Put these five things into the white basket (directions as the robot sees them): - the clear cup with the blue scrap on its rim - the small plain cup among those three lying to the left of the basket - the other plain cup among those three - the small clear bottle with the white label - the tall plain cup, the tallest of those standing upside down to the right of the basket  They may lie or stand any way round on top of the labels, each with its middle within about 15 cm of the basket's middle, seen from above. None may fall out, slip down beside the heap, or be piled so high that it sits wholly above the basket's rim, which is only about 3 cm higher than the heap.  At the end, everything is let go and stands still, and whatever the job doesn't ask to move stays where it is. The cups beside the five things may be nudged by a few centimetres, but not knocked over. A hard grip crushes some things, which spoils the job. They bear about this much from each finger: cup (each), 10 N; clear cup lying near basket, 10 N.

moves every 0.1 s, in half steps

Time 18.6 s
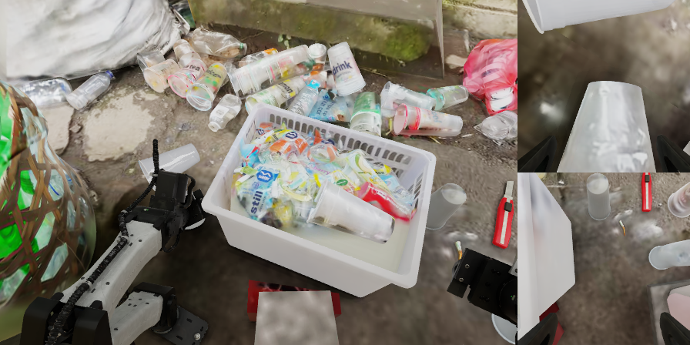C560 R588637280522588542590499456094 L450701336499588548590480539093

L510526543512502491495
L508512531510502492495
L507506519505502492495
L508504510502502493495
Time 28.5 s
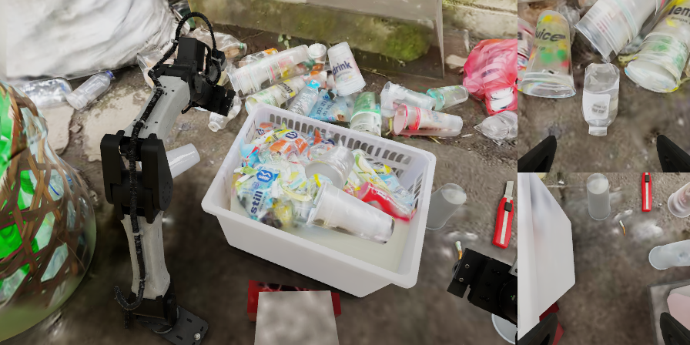C560 R588637280522588542590499456094 L467678410521583552591502459094

L495568547512518504500
L502546533508514499500
L504534522505510496500
L505534513500508496500
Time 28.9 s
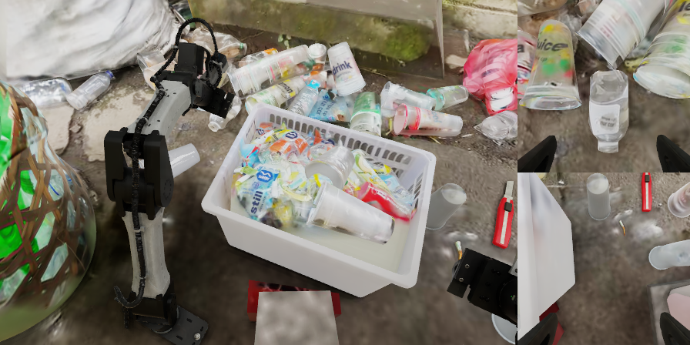C560 R588637280522588542590499456094 L466681414521580556589507456094

L504534509498506494500
L505534507496506495500
L505534507495506493500
L503532503496504495500
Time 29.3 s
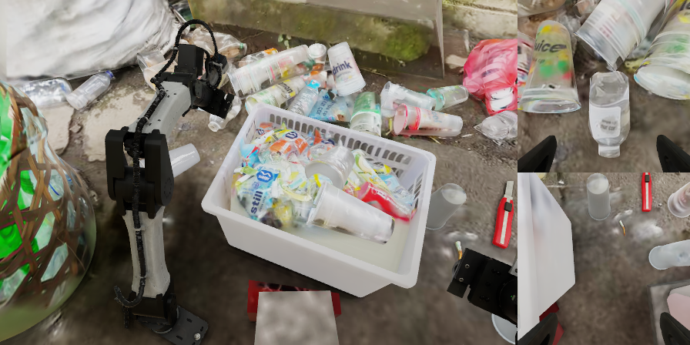C560 R588637280522588542590499456094 L466683415523580555589506454094

L503522503496504495500
L504508500
L505498502
L503494503
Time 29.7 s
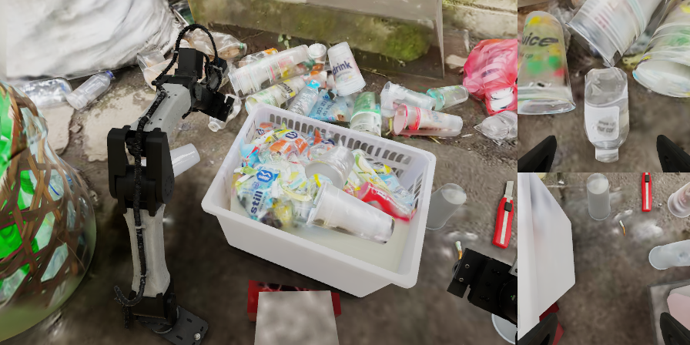C560 R588637280522588542590499456094 L466686415525581553588504453094

L501494502
L499494503
L499494503
L499494503
L499494503
L499494503
L499494503
L499494503
L499496503
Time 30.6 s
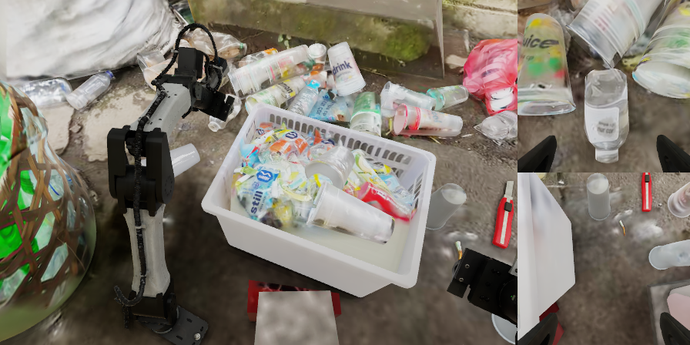C560 R588637280522588542590499456094 L467686415525581554588504453094

hold
hold
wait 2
L495520493497498497495
L491540488495496493495
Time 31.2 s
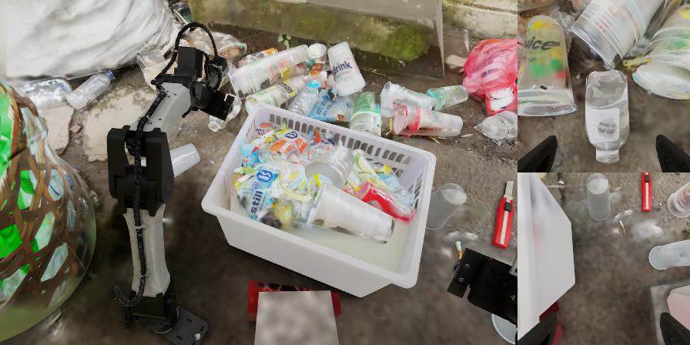C560 R588637280522588542590499456094 L466685415525580554588504453091

L497574499495496491495
L507604508495498491495
L516604519495498493495
L522598519495498493495
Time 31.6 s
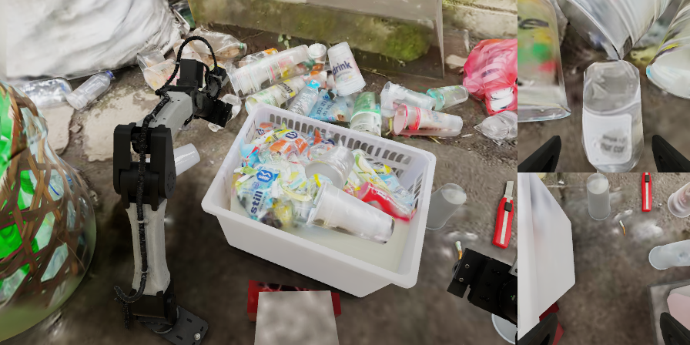C560 R588637280522588542590499456094 L465699417526581552589502454084

L523572515498498494495
L522544513502498495495
L517518511502498495495
L517508506502500495495
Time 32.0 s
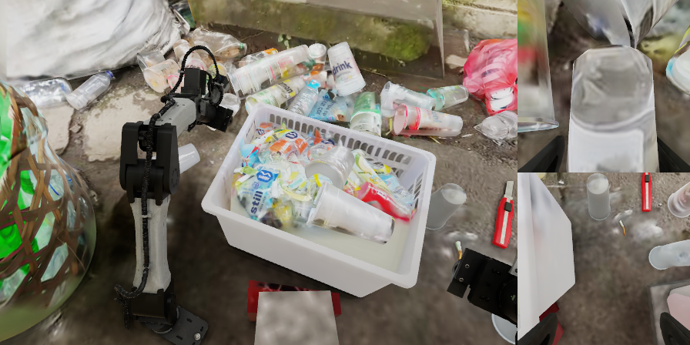C560 R588637280522588542590499456094 L466706419526581552589501454077

L518506502500500496495
L515506501500500496495
L517504500500500496495
L517504500500500496495
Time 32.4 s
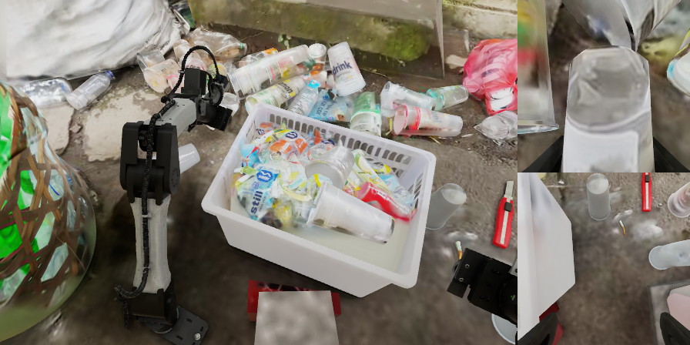C560 R588637280522588542590499456094 L466706420526581553589501455071

L514506499499500496495
L512506498499500498495
L509506496499500498495
L505504496499500498495
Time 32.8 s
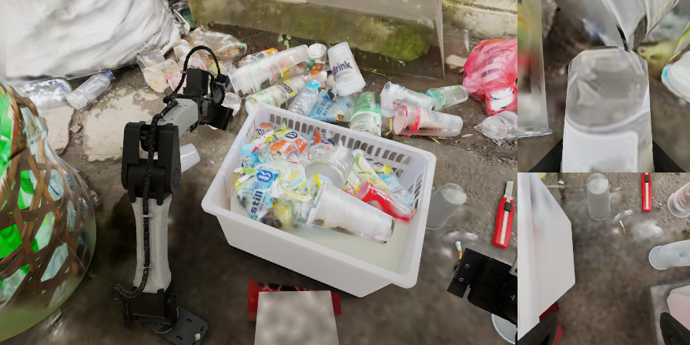C560 R588637280522588542590499456094 L468706420527580553589500455064

L502504495498500501495
L499506496498500501495
L498506494498500501495
L499506496498500501495
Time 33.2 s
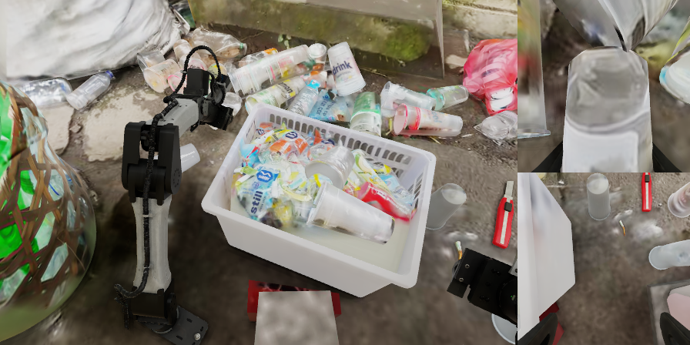C560 R588637280522588542590499456094 L468706420527580553589499455061

L499506496498500501495
L499504496498500501508
L499504496
L499504496
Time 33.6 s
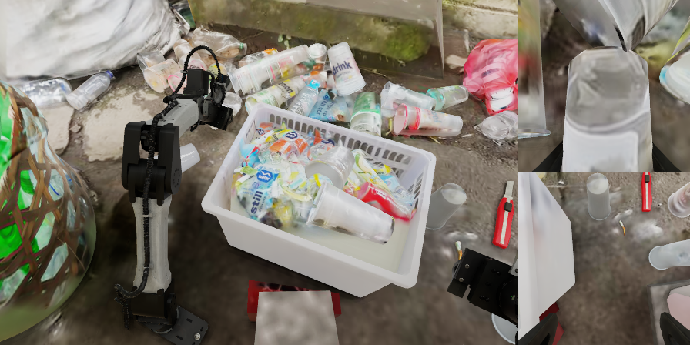C560 R588637280522588542590499456094 L468706420527580553589499455061

L499504496
L499504496
L499504496
L499504496
L499504496
L499504496
L499504496
L499504496
L499504496
L499504496
L499504496
L501482487500504500500
L502462478500506500500
L509418458503512501500
L516374442504518500500
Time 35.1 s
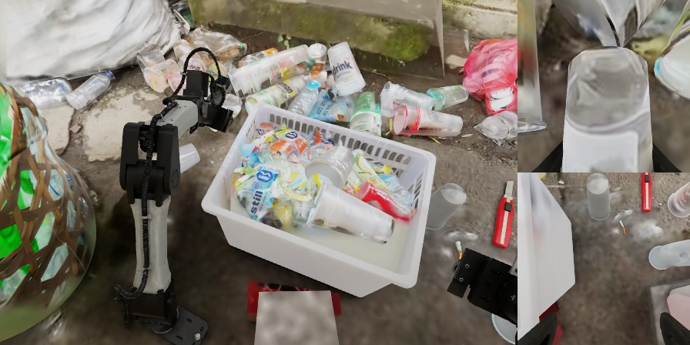C560 R588637280522588542590499456094 L468706416528581551588499453061

L524328435509524501500
L536286443519528499500
L542268447523530498500
L545272444523532498500
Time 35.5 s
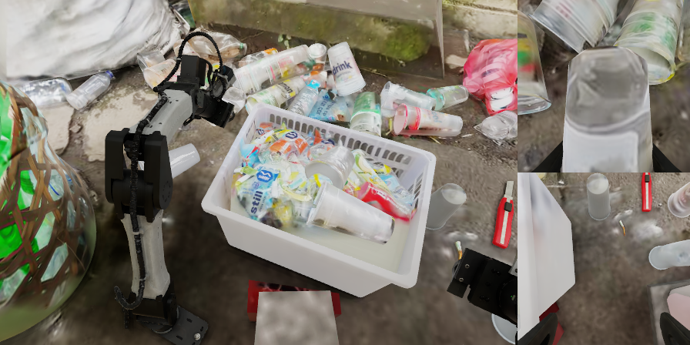C560 R588637280522588542590499456094 L472684407534580549582500443061

L544278442521532498500
L542282437521534498500
L546290424519534499500
L547298415517536500500
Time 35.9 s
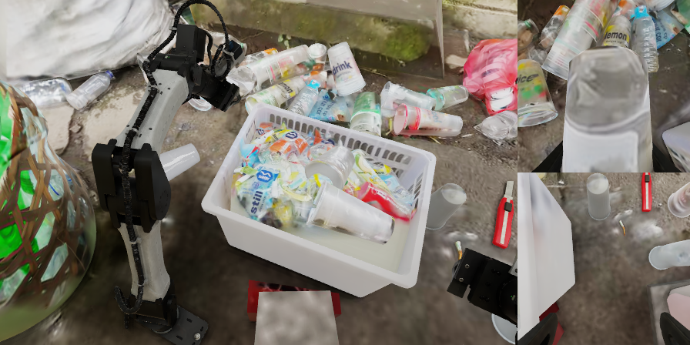C560 R588637280522588542590499456094 L479659402541577548573503432061

L546326409513534499500
L543352406510532498500
L531390415508526499500
L523410427506520500500
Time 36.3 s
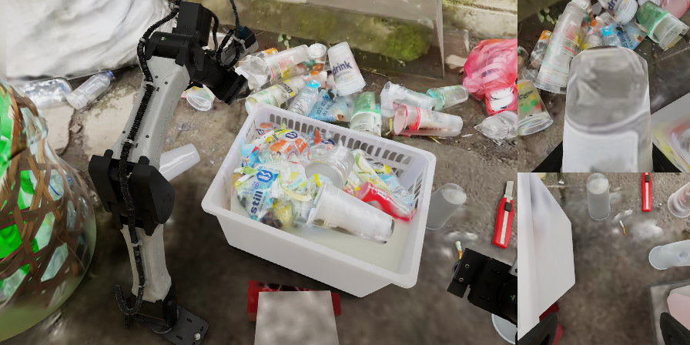C560 R588637280522588542590499456094 L486646393547578542563504423061

L511420446510514498500
L505420464514510497500
L500428472515506494500
L499426477517506493500
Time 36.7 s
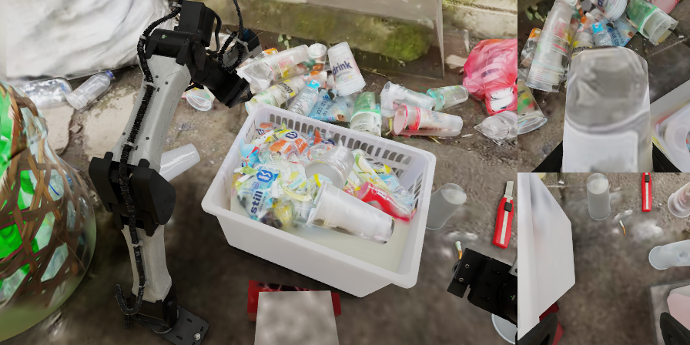C560 R588637280522588542590499456094 L487645390548579539561502421061

L501426480518504495500
L499428481518504495500
L498430484518504495500
L499446487513502495500
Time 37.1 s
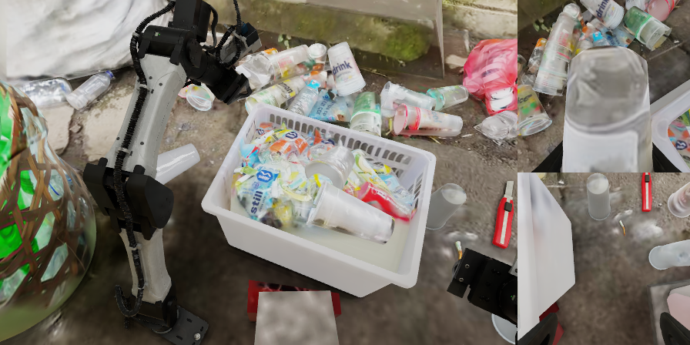C560 R588637280522588542590499456094 L488638388550575543559506420061

L500472494507502497500
hold
L500516506
L500518506
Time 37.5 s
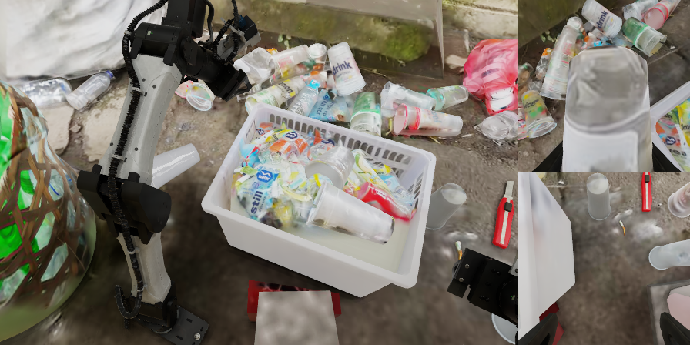C560 R588637280522588542590499456094 L488634386551573545559508419061

L500518506
L500518506
L500516506
L500516506
L500516506
L502516506
L501514504
L500512504
L499510503
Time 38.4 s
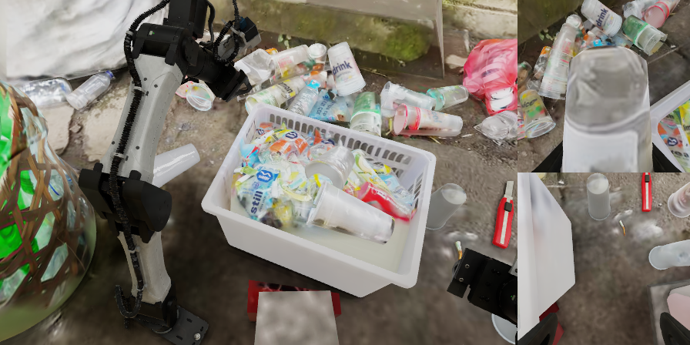C560 R588637280522588542590499456094 L488635387551574544559507419061

L499506503
hold
hold
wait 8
L511484485501506502500
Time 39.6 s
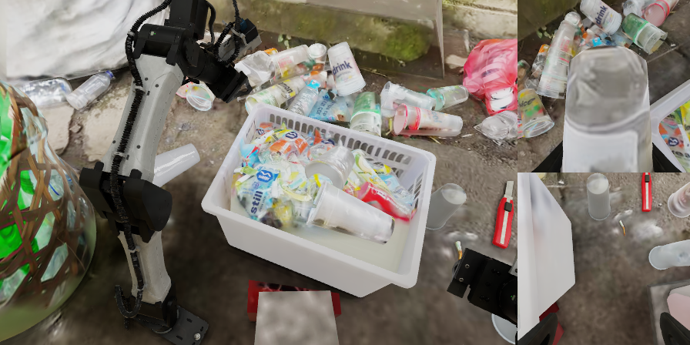C560 R588637280522588542590499456094 L488636387551575543559507419061

L522472468501512502500
L545464427497526503500
L566462388493538505500
L584480356485548506500
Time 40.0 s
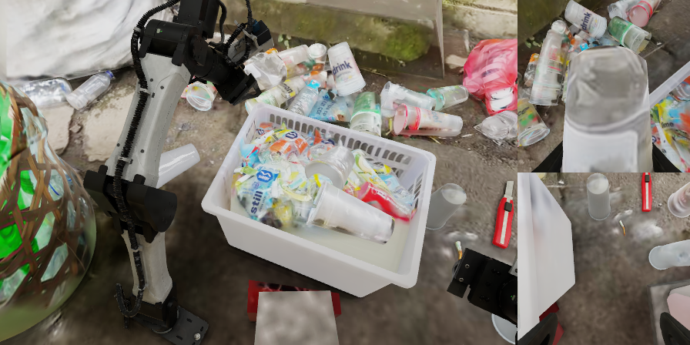C560 R588637280522588542590499456094 L496633380554576537548508413061

L590492339483554507500
L575512340485552506500
L558528345486550503500
L525538381490536502500
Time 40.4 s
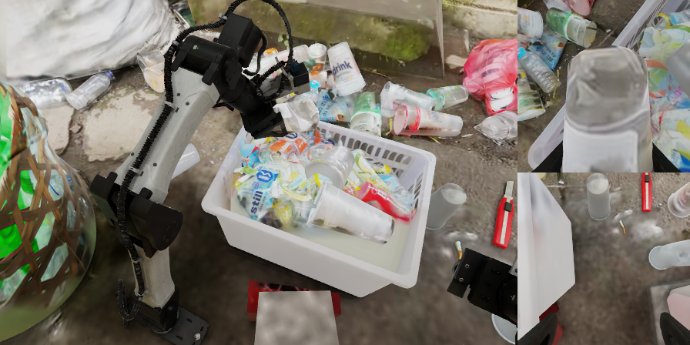C560 R588637280522588542590499456094 L509641358556582512523498403061

L509538424499524496500
L501524465506514493500
L502508484512508491500
L503486492511506489518
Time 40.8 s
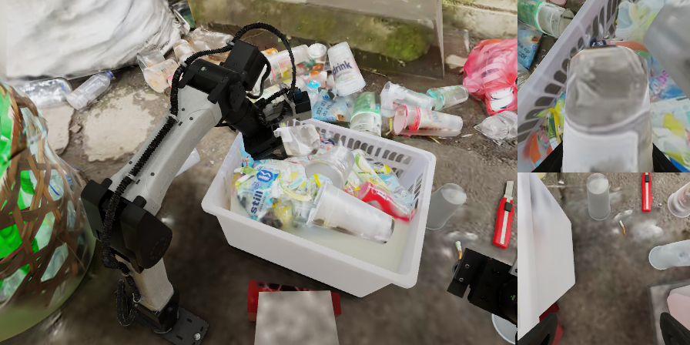C560 R588637280522588542590499456094 L510648352557582507517496402065

L501486491508504493518
L501484491506504493511
L499482487504504494500
L499480486504502494500
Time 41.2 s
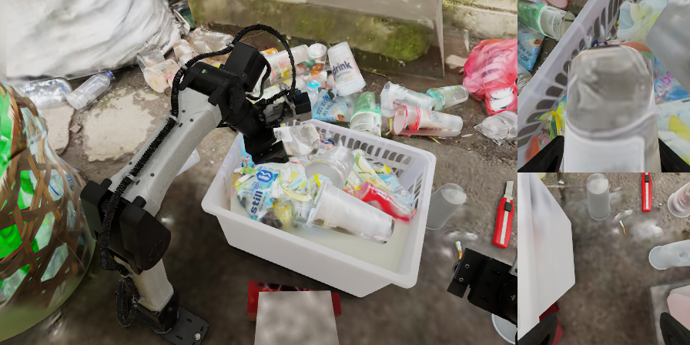C560 R588637280522588542590499456094 L510649352557582507516498401079

L498480484502502495500
L499480486
L498480490
L497486493
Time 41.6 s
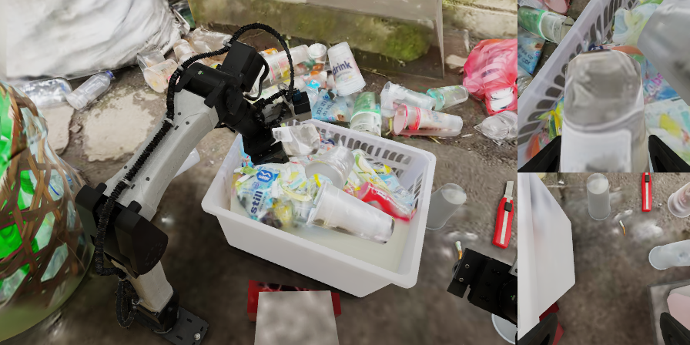C560 R588637280522588542590499456094 L510646351559580508515499401079

L499496496
hold
L499504498
hold
L497504499
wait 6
L486482497497498503500
L474460495498496505500
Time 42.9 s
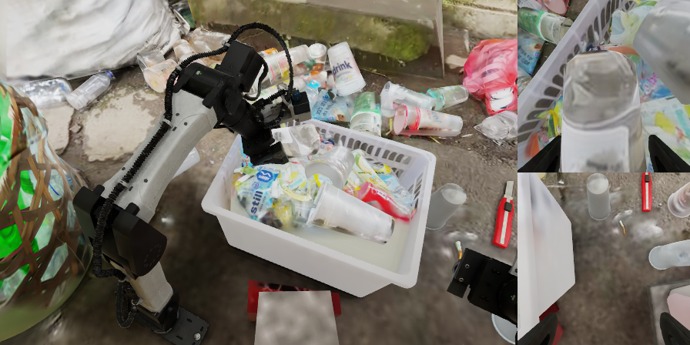C560 R588637280522588542590499456094 L510645350559580508515498401079

L431434505497486510500
L391424519499476513500
L350464535493464520510
L332510542487458527510
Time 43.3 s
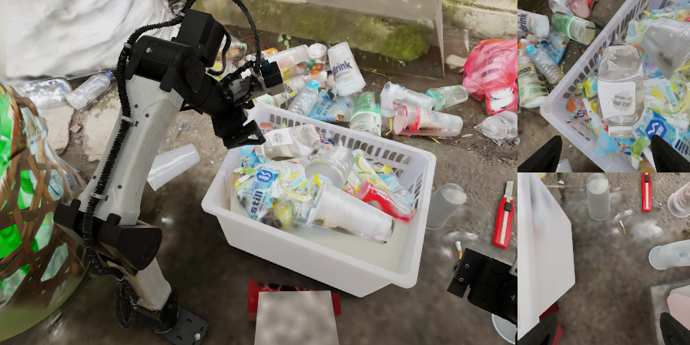C560 R588637280522588542590499456094 L497630352559579518525503403083

L329560545483458533510
L330574549485462534505
L344600550485468534500
L352612549485472534500
